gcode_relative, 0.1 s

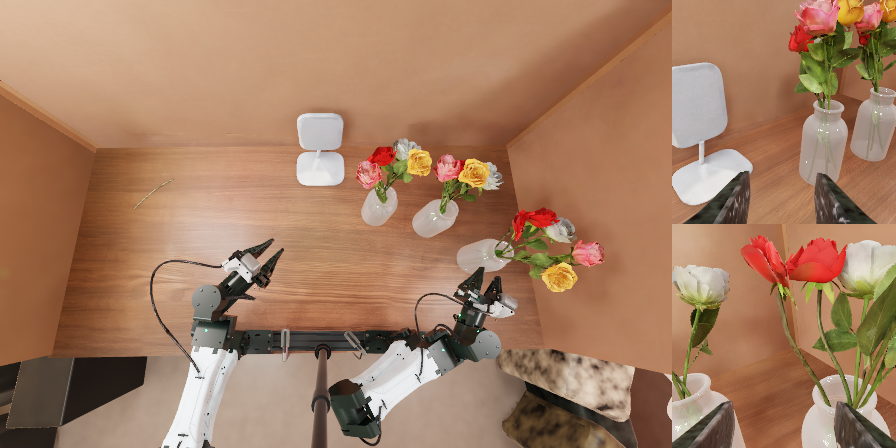R 200 -434 276, 88 -47 0, -46 -87 -14, 49. L 259 114 302, 73 -68 -2, -68 -73 1, 34. Camera 149 -7 998, 24 -4 -97, 1 -100 4

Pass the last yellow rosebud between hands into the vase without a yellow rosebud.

T1 G91 G1 X0.2 Y0.1 Z0.6 A-0.2 B0.0 C-0.1 S50.3
T2 G91 G1 X0.0 Y0.0 Z0.0 A0.0 B0.0 C0.0 S34.2
